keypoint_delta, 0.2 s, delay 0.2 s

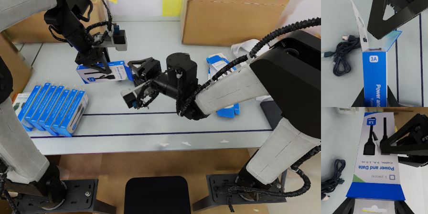R -76 407 403, -80 17 58, -16 -98 7, 53. L -159 400 408, 42 90 -2, 4 -4 -100, 22. Camera 554, 2 83 55, 100 -2 0

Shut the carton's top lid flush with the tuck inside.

R500499503500495501502504500 L500501500499500506499499497
